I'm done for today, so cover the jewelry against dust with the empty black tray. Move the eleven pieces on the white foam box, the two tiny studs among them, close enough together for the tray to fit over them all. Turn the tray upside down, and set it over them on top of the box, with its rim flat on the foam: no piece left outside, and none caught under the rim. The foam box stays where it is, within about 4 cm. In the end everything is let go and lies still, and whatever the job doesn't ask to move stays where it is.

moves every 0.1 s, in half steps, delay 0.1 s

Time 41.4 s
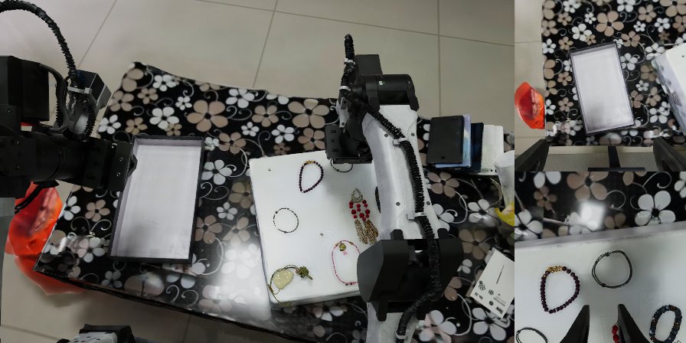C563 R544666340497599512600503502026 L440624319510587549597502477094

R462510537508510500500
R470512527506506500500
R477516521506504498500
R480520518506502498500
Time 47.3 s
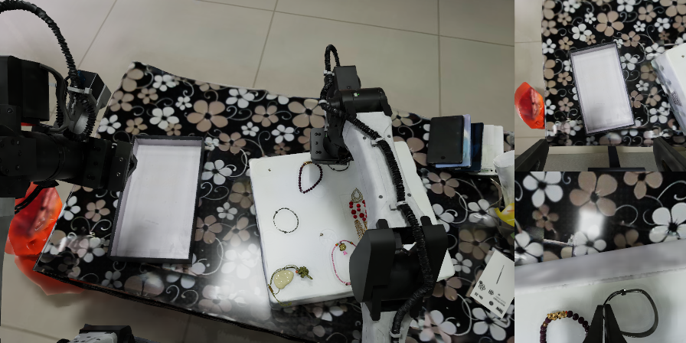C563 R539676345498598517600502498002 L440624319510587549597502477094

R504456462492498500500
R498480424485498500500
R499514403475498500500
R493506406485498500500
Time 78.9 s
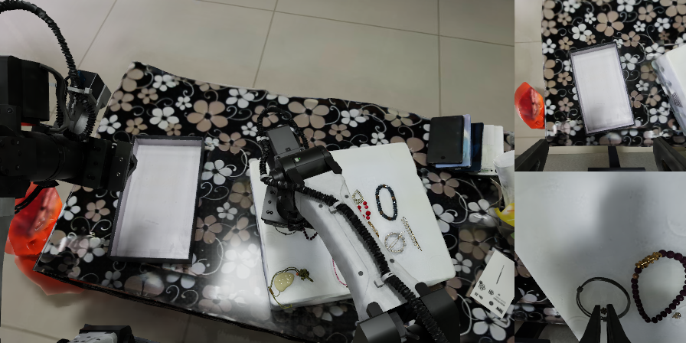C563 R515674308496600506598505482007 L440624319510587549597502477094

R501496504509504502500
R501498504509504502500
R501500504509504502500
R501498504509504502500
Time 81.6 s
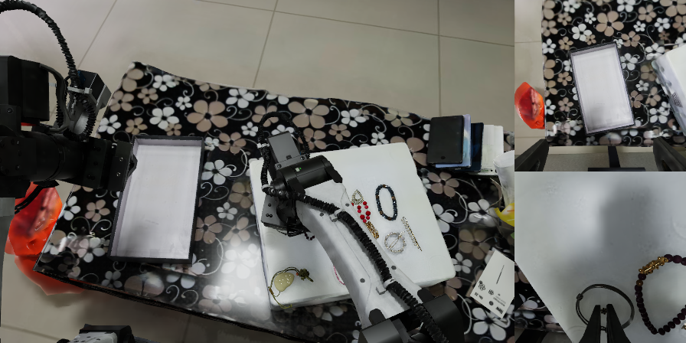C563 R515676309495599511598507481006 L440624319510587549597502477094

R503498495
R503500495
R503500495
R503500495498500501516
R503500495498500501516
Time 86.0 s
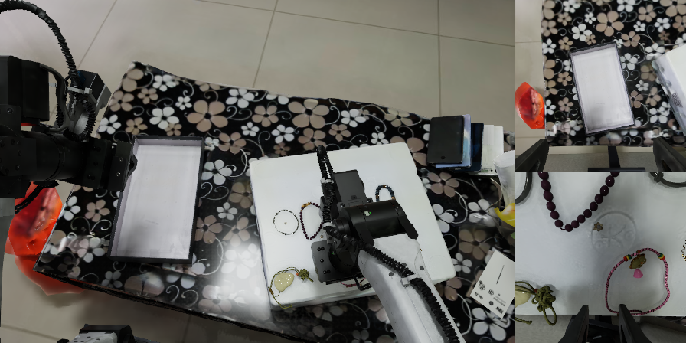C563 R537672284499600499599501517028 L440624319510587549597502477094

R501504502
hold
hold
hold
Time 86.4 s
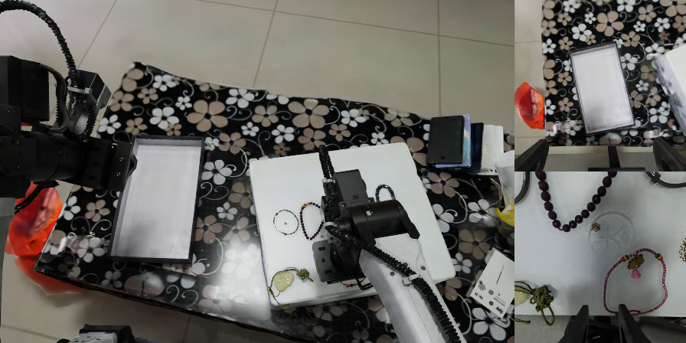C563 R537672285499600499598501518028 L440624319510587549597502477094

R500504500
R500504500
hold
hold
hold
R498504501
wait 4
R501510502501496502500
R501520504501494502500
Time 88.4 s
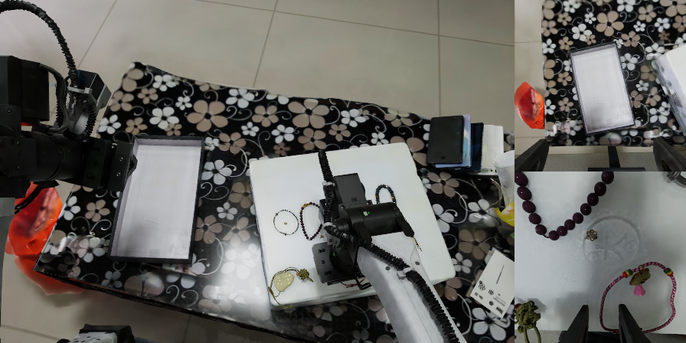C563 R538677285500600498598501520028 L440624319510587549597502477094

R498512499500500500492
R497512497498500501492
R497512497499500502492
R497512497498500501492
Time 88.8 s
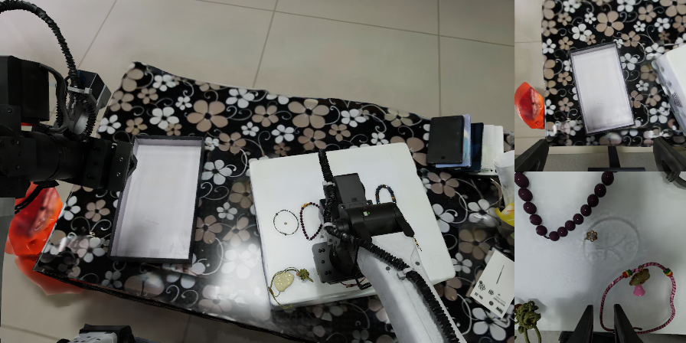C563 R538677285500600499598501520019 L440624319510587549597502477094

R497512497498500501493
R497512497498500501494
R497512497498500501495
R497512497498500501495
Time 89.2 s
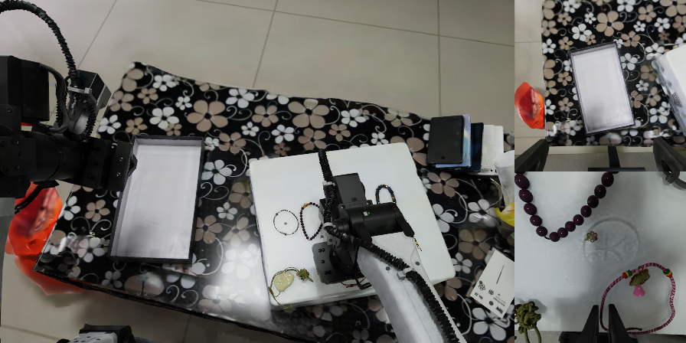C563 R538677285500600499598501520008 L440624319510587549597502477094

R497512495498500501495
R497514495
R497512495
R497512495
R497512495
R497486495498500501506
R497458495
R495450518
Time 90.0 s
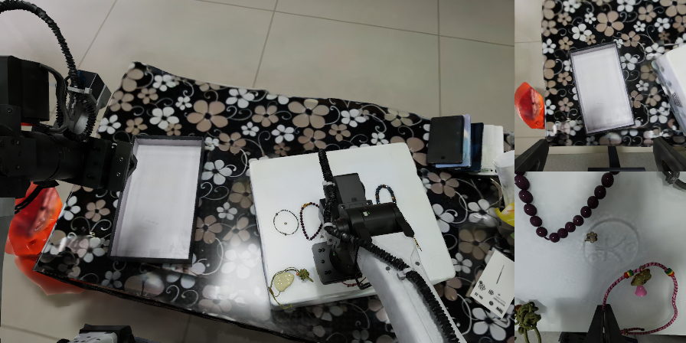C563 R538677285499600499598501520002 L440624319510587549597502477094

R492448538
R492468525
R494490516492500500500
R497500511490500501500
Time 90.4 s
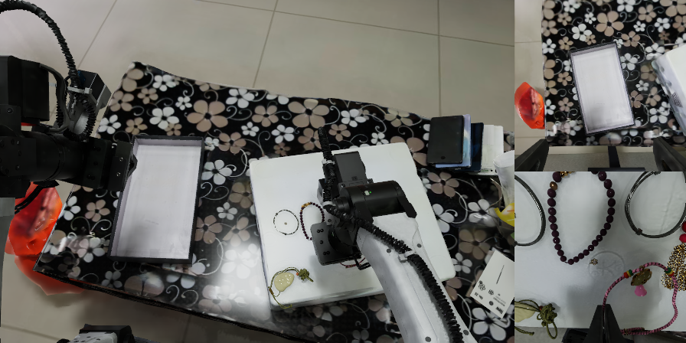C563 R537671293499600502598501520002 L440624319510587549597502477094

R495500518492500500500
R495498520
R498500507
R498502499
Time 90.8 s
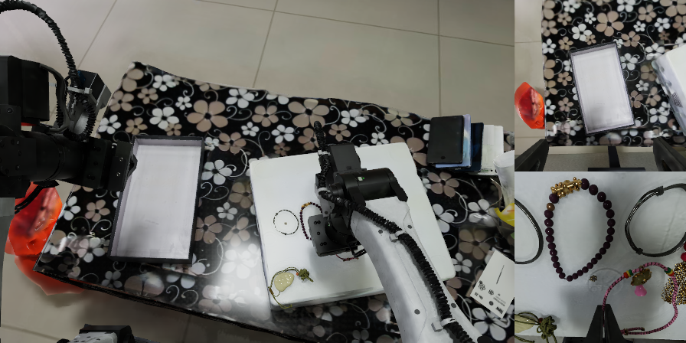C563 R536673297499600500598501520002 L440624319510587549597502477094

R498506494
R498508494
R498514494
R498518494
R499518496
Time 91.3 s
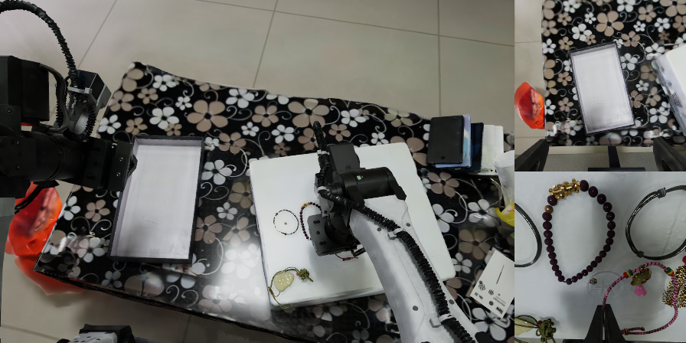C563 R536674297499600499598501520002 L440624319510587549597502477094

R498512499
R498508499
R499506498
R499506496
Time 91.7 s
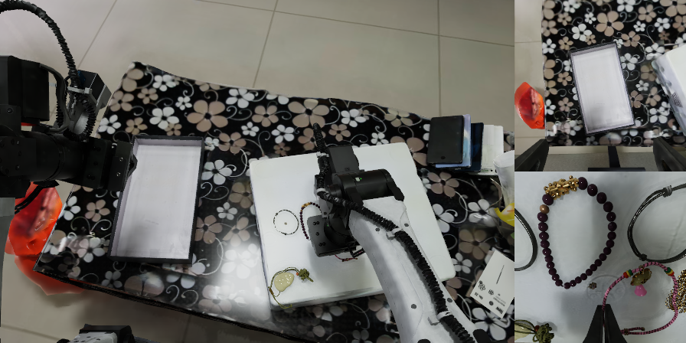C563 R536675297499600499598501520002 L440624319510587549597502477094

R499506496
R498506494
R498506494
R498506494
R499506496
R499506496
R499504496
R499504496
R499504496
R499504496
R499504496
R499504496
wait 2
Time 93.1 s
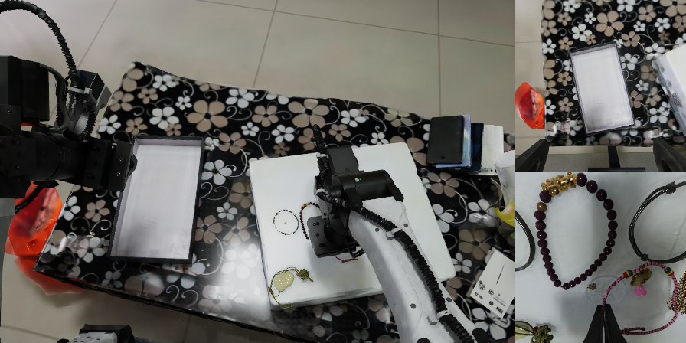C563 R536675296500600499598501520002 L440624319510587549597502477094

hold
R499502498500502500514
R500500500500502500511
R500500500500502500506
hold
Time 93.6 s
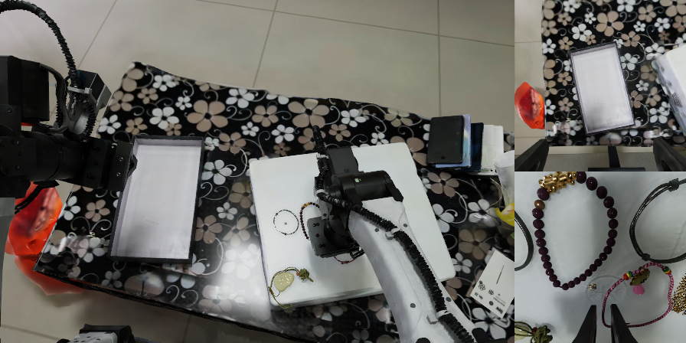C563 R536676296500600498598501520014 L440624319510587549597502477094

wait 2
R498488501
R498476501
R500456500
R500438500
R484436488498514501540
R471444469496528501540
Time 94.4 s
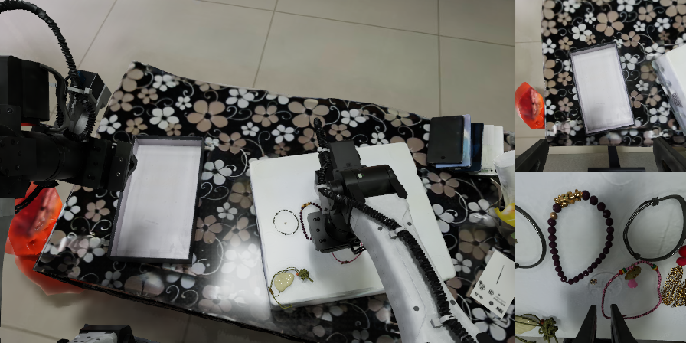C563 R536671298499600501598501520023 L440624319510587549597502477094

R458456451494540500528
R446458446496546499508
R442456447500552500500
R445458449502556501500
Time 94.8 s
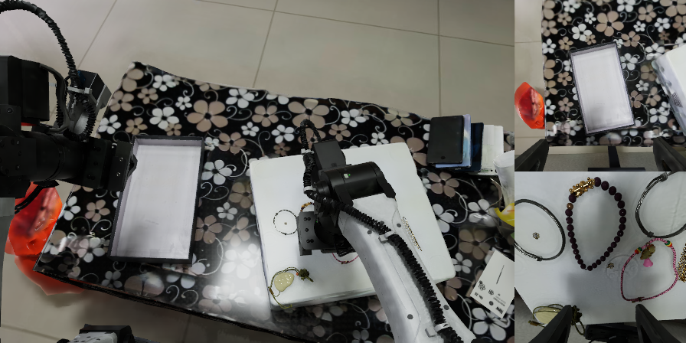C563 R530668294500600498600500504060 L440624319510587549597502477094

R447464448502556501500
R446470446501558502500
R447480444498558501500
R451488441498558501500
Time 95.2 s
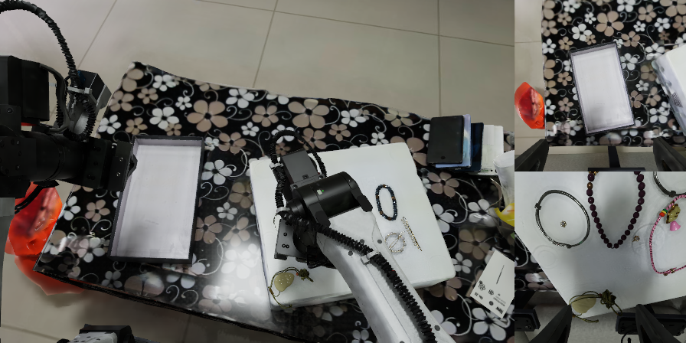C563 R520665289500600500598501480060 L440624319510587549597502477094

R468490451498544499500
R476500459498540501500
R483506469500538500500
R483510469501536502500
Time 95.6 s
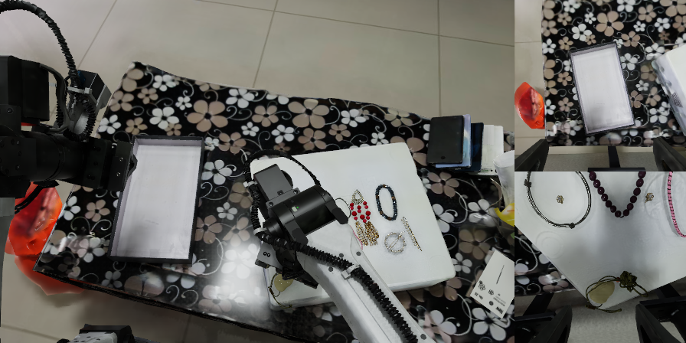C563 R515667284501600498592498460060 L440624319510587549597502477094

R483500482505526503500
R485498492507518504500
R488498495508510506500
R490502494507506504500
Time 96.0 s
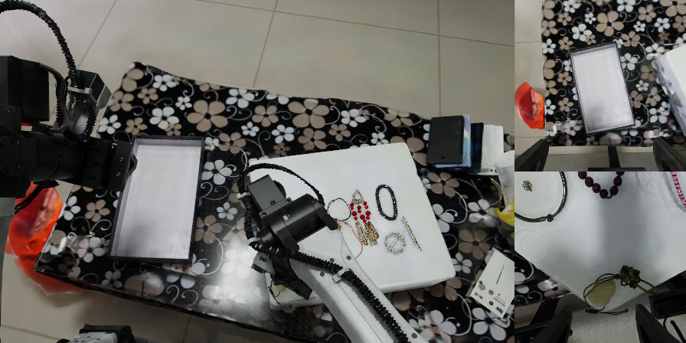C563 R513671281502600496586496450060 L440624319510587549597502477094

R492502494507502504500
R491500496507502504500
R491500496507500504500
R491496496507500504500
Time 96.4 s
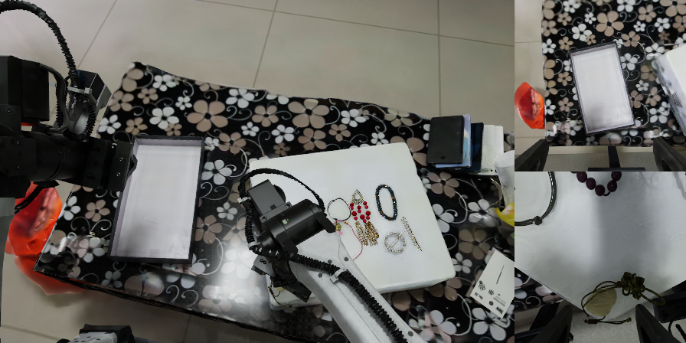C563 R513674281502600496586497448060 L440624319510587549597502477094

R491490496505500505500
R491486496505500505500
R492484494505500505500
R492484494505500503500
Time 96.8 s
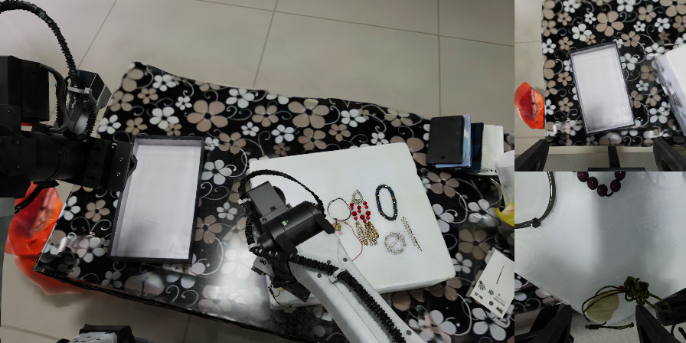C563 R513675281501600497585497448060 L440624319510587549597502477094

R492484494505500503500
R494484493
R494484493
R494484493
R494484493
R494484493
R494486493
R497490495
R499496496
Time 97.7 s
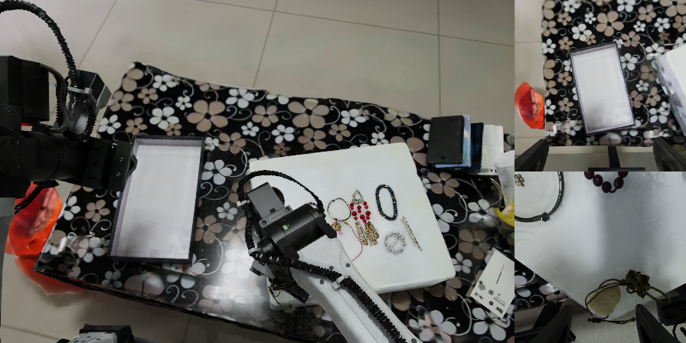C563 R512673281500600499586500448060 L440624319510587549597502477094

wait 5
R500510500500496500500
R501520502500492500500
R501526502500492500500
R497528505500492500500
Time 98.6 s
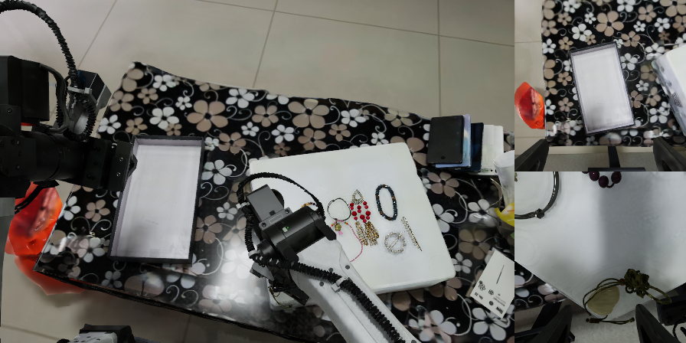C563 R513674280500600498586499448060 L440624319510587549597502477094

R496524509502494501500
R494522510502494501500
R496520509502494501500
R496516509502494501500
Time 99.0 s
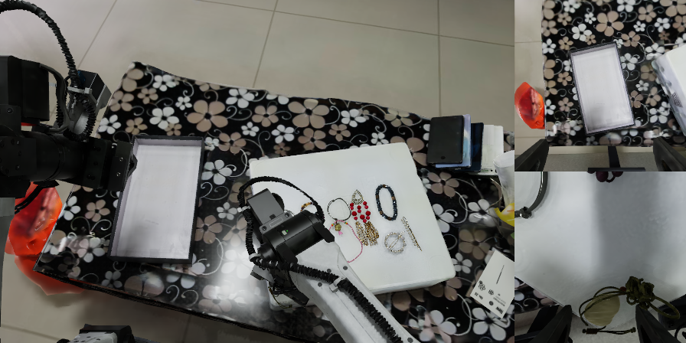C563 R513677280500600498586499449060 L440624319510587549597502477094

R496516509502494501495
R496514507502494501495
R498514507500494500492
R500514506500494500492
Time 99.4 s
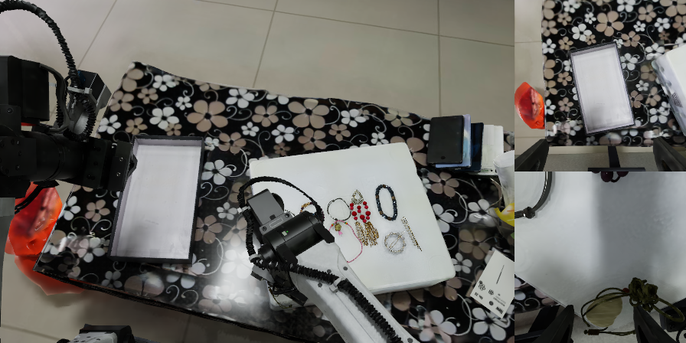C563 R512677280499600499586500449055 L440624319510587549597502477094

R500514506499494498492
R501514504499496498492
R501514504499496498492
R501514504499496498492
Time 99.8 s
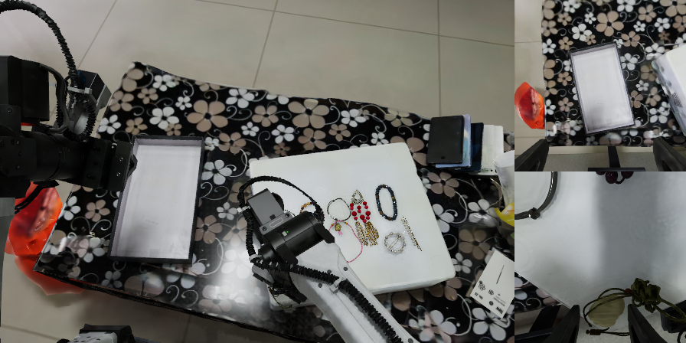C563 R512677281499600500586501449043 L440624319510587549597502477094

R503514503498496499492
R503514503498496499492
R503516503499496498492
R503514503499496498492
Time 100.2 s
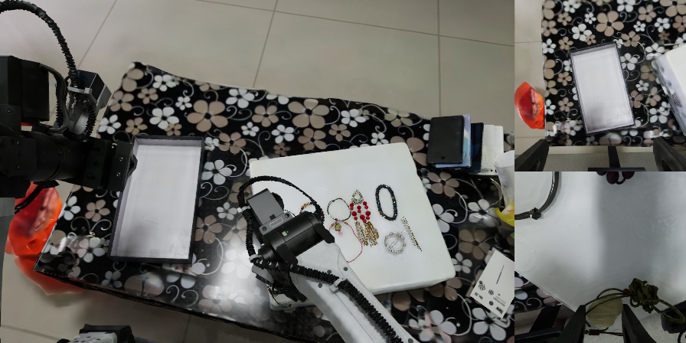C563 R512677281499600500586501449033 L440624319510587549597502477094

R503514503498496499492
R503514503499496498495
R503514503499496498495
R503484503497496497506
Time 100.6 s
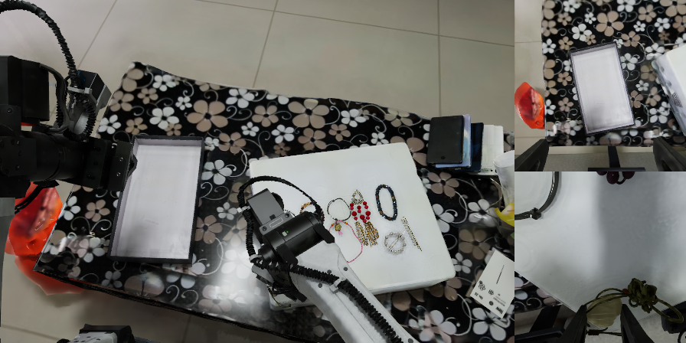C563 R512677281499600500586501449031 L440624319510587549597502477094

R503452503
R513444517499508498500
R523450531497522497500
R539474535495532495500
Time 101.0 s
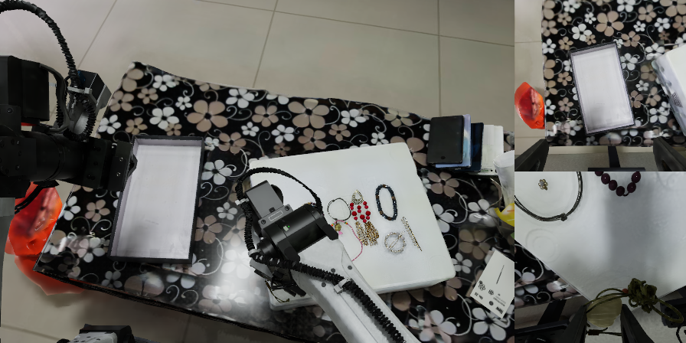C563 R511671283497600502586504449031 L440624319510587549597502477094

R549490543490540494500
R550504547490544494500
R546510548490542494500
R534508532493532496500
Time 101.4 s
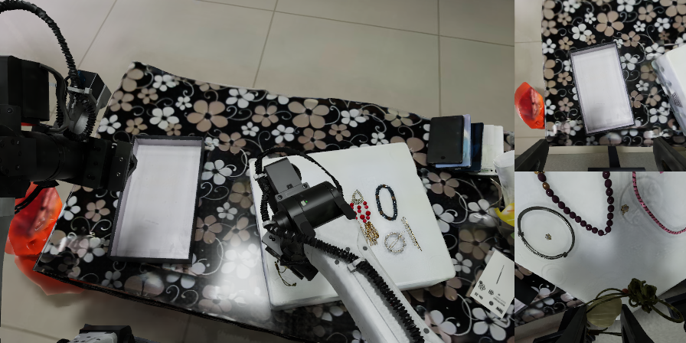C563 R516668290498600502575503434031 L440624319510587549597502477094

R529514530495528497500
R526518526495528497500
R527522530495528497500
R522520529495522497500
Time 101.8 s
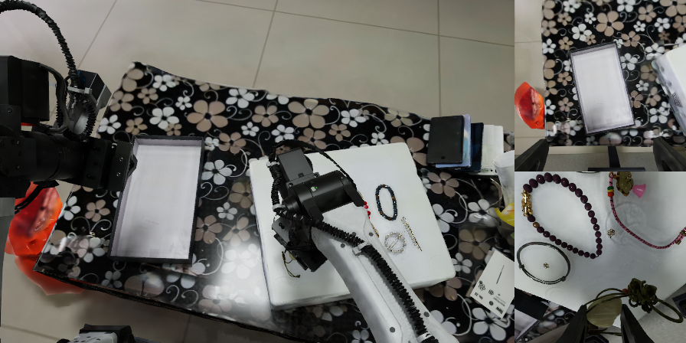C563 R520669293499600500565501424031 L440624319510587549597502477094

R513520525499514498500
R508520523502510499500
R506524521502506499500
R507524519
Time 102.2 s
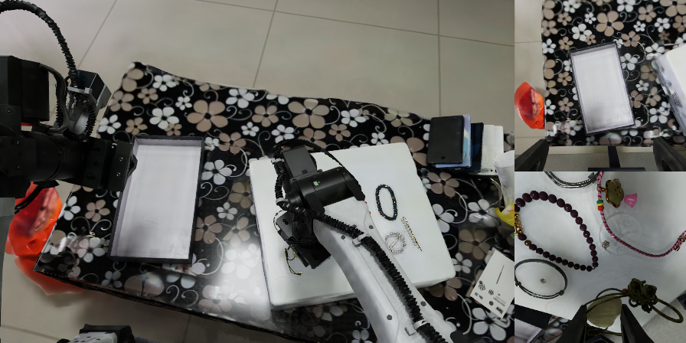C563 R521671294499600500560500420031 L440624319510587549597502477094

R510530514
R509534512
R509534512497504497500
R509528512
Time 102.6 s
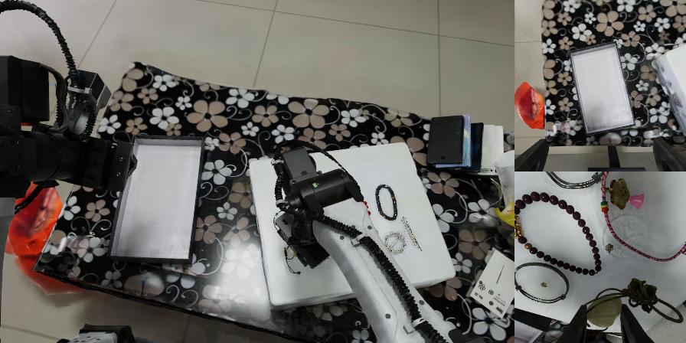C563 R521673295499600500560501420031 L440624319510587549597502477094

R510522514
R509522512
R511522509
R511522509497504497500
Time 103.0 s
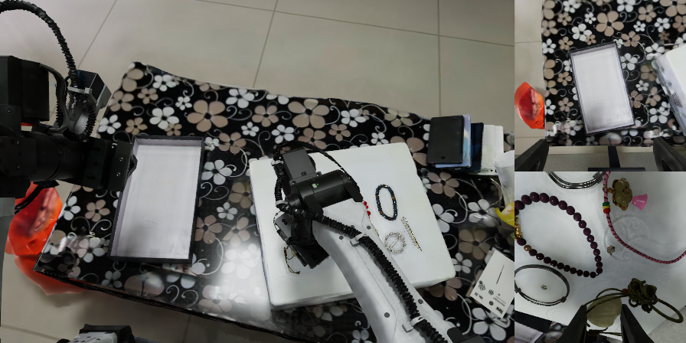C563 R521673295499600501560501420031 L440624319510587549597502477094

R511522509497504497500
R511520509
R511520511
R511520509
R511520509
R511520509
R511520509
R511520509
R510518508
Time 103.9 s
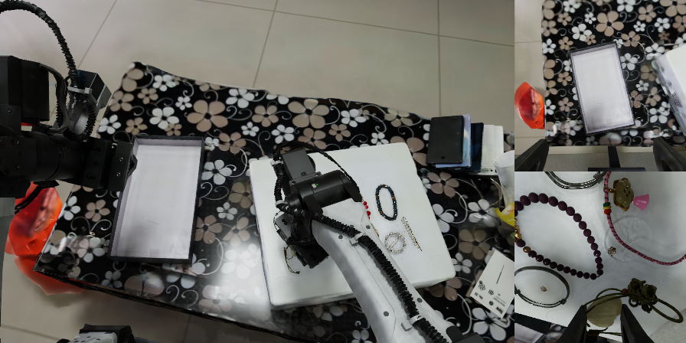C563 R521674295499600500560501420031 L440624319510587549597502477094

R508510506
R505504505
R505500503
R505500503
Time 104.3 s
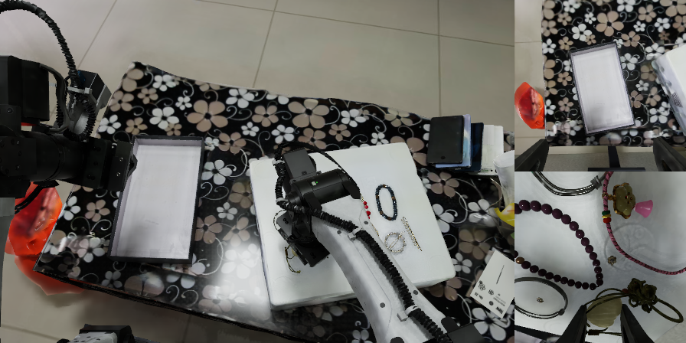C563 R522676296499600499559500419031 L440624319510587549597502477094

R505500503
R505500503
R505500503
R505500503
R503500503
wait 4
R501498502500500500514
R501498502500500500511
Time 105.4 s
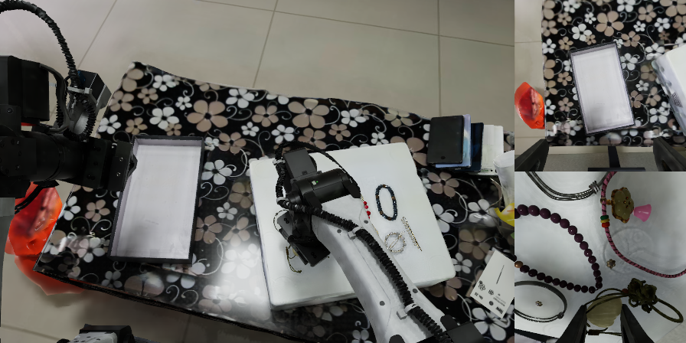C563 R522676296500600499559499419033 L440624319510587549597502477094

R501498502500500500506
hold
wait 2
R501486502 L485498506511504511500
R499474502 L470496512521508523500
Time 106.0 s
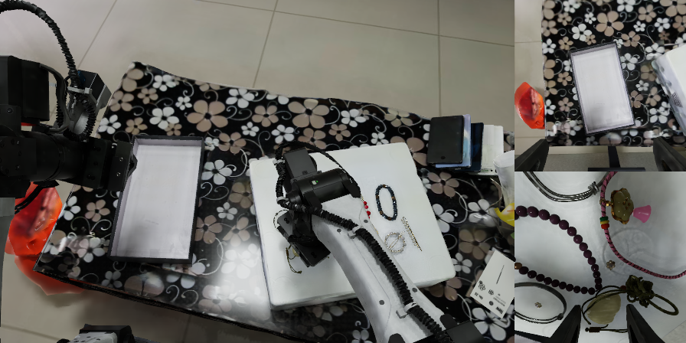C563 R522676296500600499558499419043 L440624319510587549597502476094

R500456500 L459492517530512533500
R502444491 L450482522538512540500
R479456499499490496495 L446476523540510541500
R455470510502480491495 L445474525538508541500
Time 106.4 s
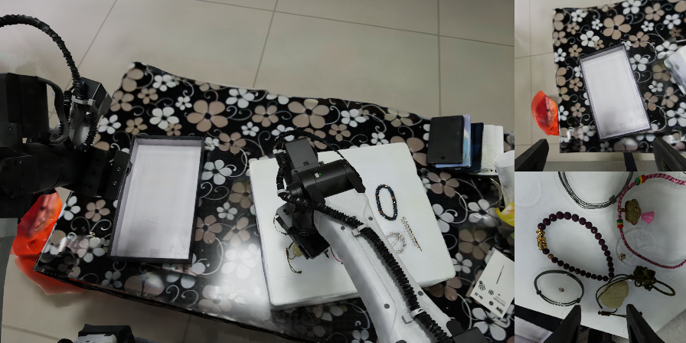C563 R521670299499600503558503419042 L437626320503582557594516471094

R443488513503476489492 L452474523533506539500
R429494515505470488495 L452472523531504537500
R429490519509468487500 L451472519529502540500
R436486525509470489500 L453472517528502536500
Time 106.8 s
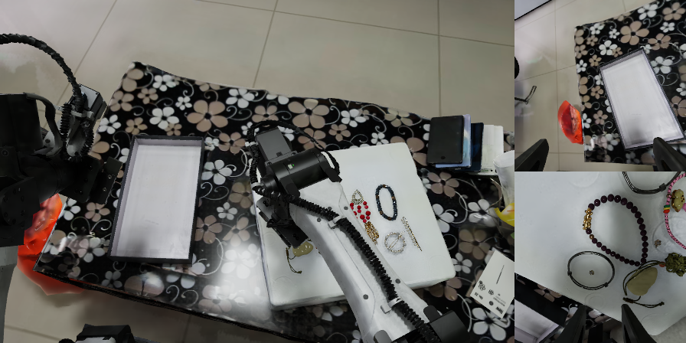C563 R512667304502600508566505425034 L431625321494574567589535470094

R433486528511468489500 L452470513529500538500
R431488529511466487500 L449468512529498540500
R436488524511466487500 L453468511527498538500
R432488525511464487500 L451466509527496538500
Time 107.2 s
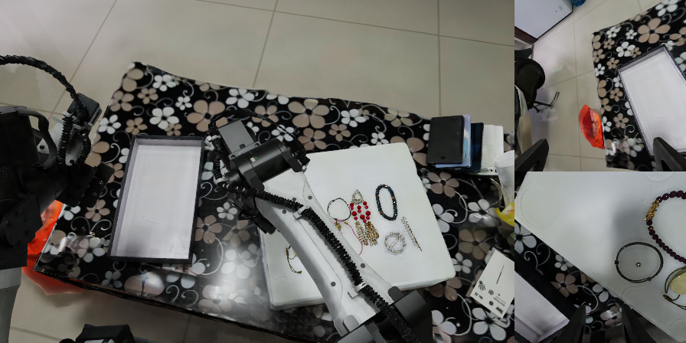C563 R501666311504599516576508435034 L426624322484565574582551472094

R432488525510464485500 L450462507527496540500
R435488526511466487500 L452466505527494538500
R432492525510464485500 L452462500527492540500
R432492525512464482500 L449460497527490540500
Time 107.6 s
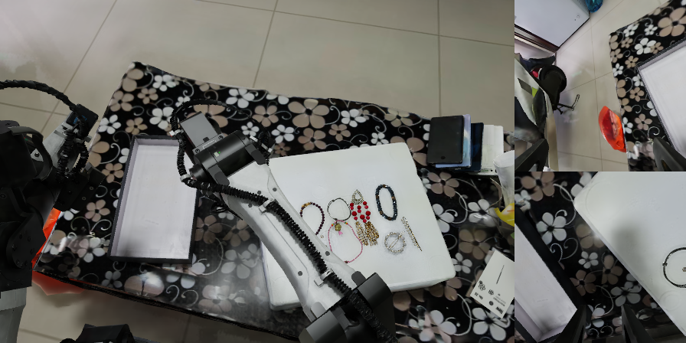C563 R490664318504597524585509448034 L421622321475556579572565477094

R434492524512466484500 L451460497525490539500
R433502522512464482500 L450458493526488541500
R432512523512462482500 L452458490524488543500
R438514523510464483500 L453462488523486539500
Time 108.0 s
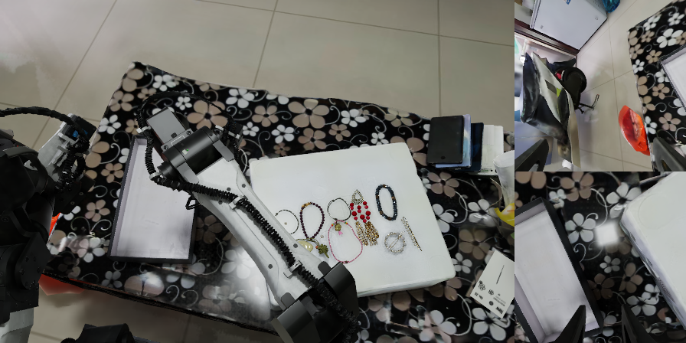C563 R479663324504594533592509461034 L416621320465544583560578484094

R443536518512464482500 L462462492520488528500
R450554514512462482500 L473464499515490519500
R456558512512464484500 L482468501513492511500
R453558517518464491500 L485476500510494508500
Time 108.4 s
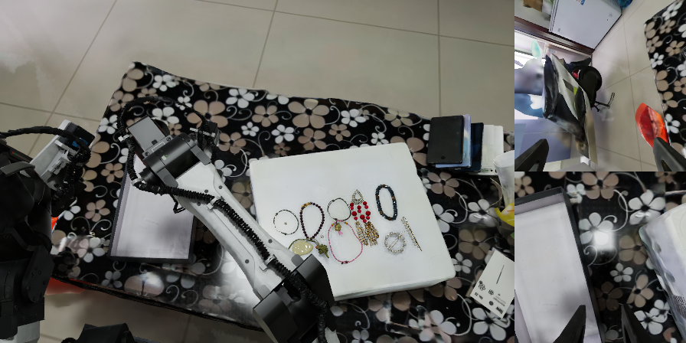C563 R472671327507593536597502476034 L412619319459535584551585489094

R454548521522466496500 L485480500510494506500
R459540517522470498500 L487480499510494506500
R456504520526472505500 L487480499510494506500
R456478522527476509500 L487482499510494506500
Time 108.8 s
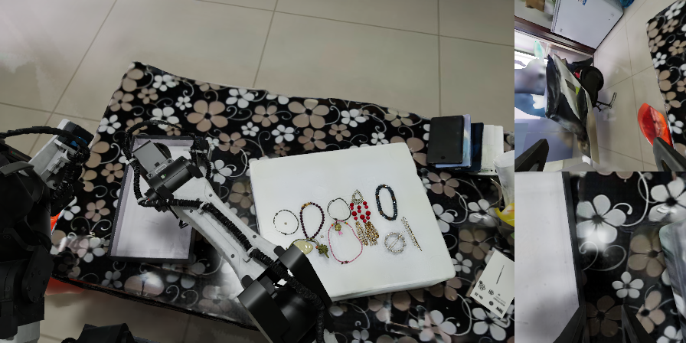C563 R471687327510592537599494489034 L412618319458535584550586490094

R461466517525482510500 L487482499509494504500
R464460514522486511500 L487484499509494504500
R467466509520490511500 L489484499509494504500
R472472503515490508500 L489484499509494504500
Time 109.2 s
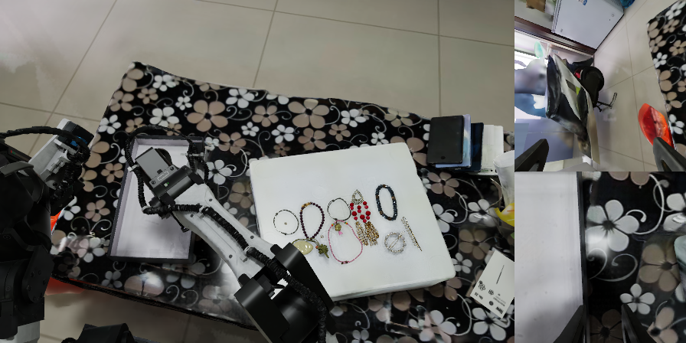C563 R470690329507590542600495494034 L412618319458534584550586490094

R473478501512492507500 L487484499509494504500
R473484501512492507500 L489484499509494504500
R475486499510492506500 L489484499509494504500
R477484498510492506500 L489484499507494504500
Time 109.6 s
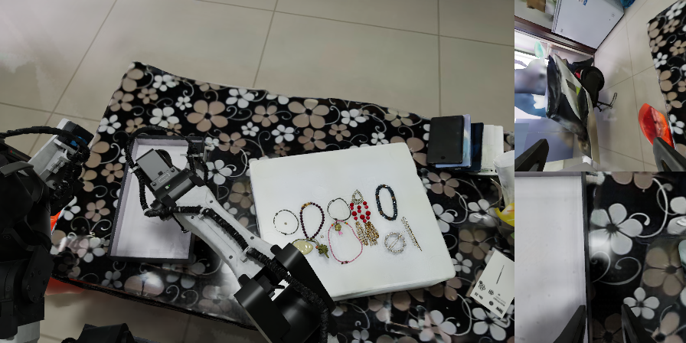C563 R469691330506590544600496494034 L412618319458534584550586490094

R477476498510492506500 L489484499509494504500
R479476497510492506500 L489484499509494504500
R479474497509492504500 L489484499509496504500
R479472497509492504500 L489484499507496504500
